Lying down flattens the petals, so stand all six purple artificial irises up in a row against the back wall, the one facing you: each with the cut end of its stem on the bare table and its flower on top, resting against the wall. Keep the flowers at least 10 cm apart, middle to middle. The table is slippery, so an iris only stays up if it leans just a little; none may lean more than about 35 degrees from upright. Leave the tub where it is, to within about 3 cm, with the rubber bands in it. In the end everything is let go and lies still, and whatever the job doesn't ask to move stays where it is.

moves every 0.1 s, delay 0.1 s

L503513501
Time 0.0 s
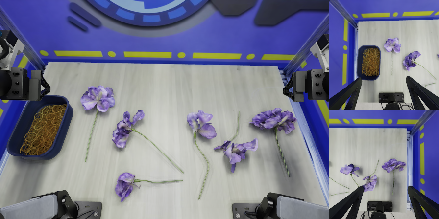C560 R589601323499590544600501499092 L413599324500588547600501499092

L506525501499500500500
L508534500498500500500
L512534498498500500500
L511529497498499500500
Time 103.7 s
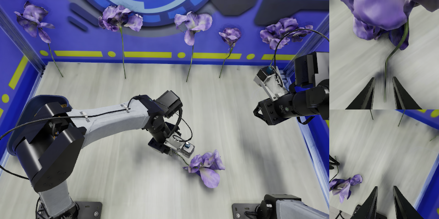C560 R571627322483591538592500540033 L506668304538589476443502418038

L494529501496498508500
L495522502498498507500
L496518503498498506500
L497515504499498505500
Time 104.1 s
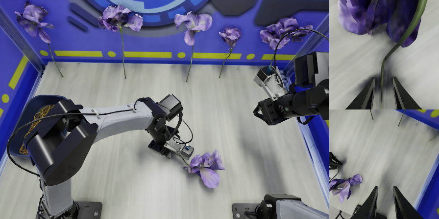C560 R571627322483591538592500540033 L505672303534590473443497418038

L497515504499498505500
L497515503499498505462
L497515503499498505462
L496515503499498505487
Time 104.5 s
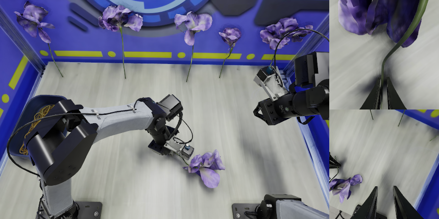C560 R571627322483591538592500540033 L505672303534590473444497418007

L496514503499498505500
L497509504500498504500
L497504504500498504500
L497495504500498504500
L499486505501499503500
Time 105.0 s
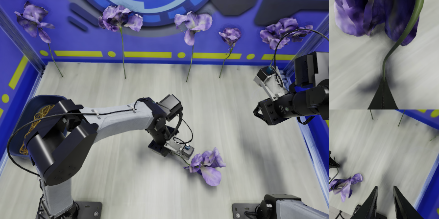C560 R571627322483591538592500540033 L505672303534590472444496417000

L501474507502499502500
L504464510504499500500
L507469513505499498500
L507480513506499498500
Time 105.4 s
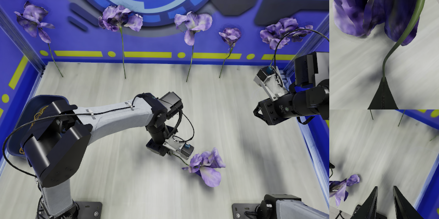C560 R571627322483591538592500540033 L503666302531590470444491418000

L504492510504499499500
L502496508503498501500
L502496508503498501500
L502496508503499501500
L502496508503499501500
L502496508503499500500
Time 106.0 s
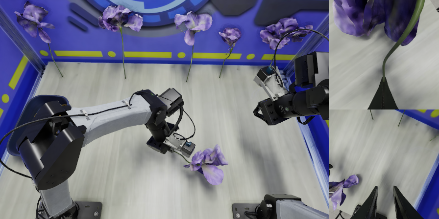C560 R571627322483591538592500540033 L504664302532590471444493417000

L503496509503499500500
L503496509503499500500
L493489518504496499500
L484482527505494498500
L483481526505494498500
L477485531507490495500
L472491532508487493500
